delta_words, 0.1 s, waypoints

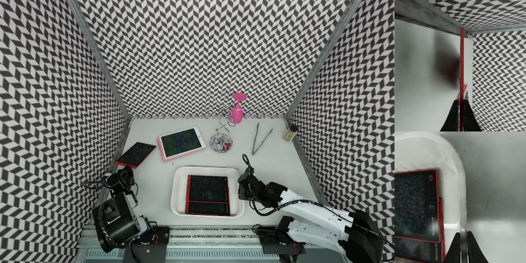R 216 837 288, -17 90 39, 98 20 -5, 8. L -380 818 412, -25 36 90, 4 -92 38, 5. Camera 910, -1 78 63, 100 1 0

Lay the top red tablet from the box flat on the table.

R left 7 down 6 near 12 tipnear 3 ccw 5 close 8 L left 10 up 12 away 6 tipaway 5 ccw 1 tipleft 5 close 5
